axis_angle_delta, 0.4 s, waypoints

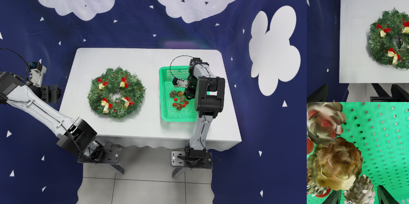R 367 -238 24, -2 0 -100, 94 -34 -2, 54. L 186 397 307, 55 -1 -83, -1 -100 1, 92. Camera -171 -43 953, 46 2 -89, 4 -100 1

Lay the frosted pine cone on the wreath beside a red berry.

right position: -0.1 0.0 -0.1; rotation: 0.46 0.88 0.11 0.1; gripper: 0.0
left position: 0.0 0.0 0.0; rotation: -0.53 -0.75 -0.39 0.1
